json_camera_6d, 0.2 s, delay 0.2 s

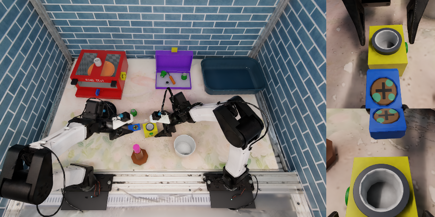R -37 97 865, -82 44 38, -22 -84 50, 76. L -154 92 819, 77 15 62, 21 86 -46, 31. Camera 833, 1 -51 -86
{"right": {"position": [-0.037, 0.097, 0.865], "rotation": [-0.534, -0.326, -0.780, -0.218, -0.838, 0.500], "gripper": 0.076}, "left": {"position": [-0.154, 0.092, 0.819], "rotation": [0.604, -0.483, -0.634, 0.206, 0.863, -0.461], "gripper": 0.031}}

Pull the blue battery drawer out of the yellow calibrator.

{"right": {"position": [-0.010, 0.077, 0.853], "rotation": [-0.537, -0.330, -0.777, -0.201, -0.844, 0.497], "gripper": 0.076}, "left": {"position": [-0.153, 0.084, 0.739], "rotation": [0.601, -0.546, -0.584, 0.140, 0.791, -0.595], "gripper": 0.000}}
